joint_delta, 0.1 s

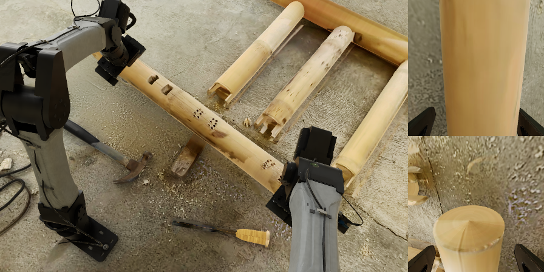R joints 13 91 65 -50 8 112, 323 -182 87, 25 -9 -96, -95 17 -26, 91. L joints 20 116 86 -40 -6 -62, 428 405 52, 28 21 -94, 95 -15 26, 92. Camera 42 -105 789, 38 23 -90, 52 -85 0

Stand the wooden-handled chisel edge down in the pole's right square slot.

R508453592401488494501 L514445588399541509501
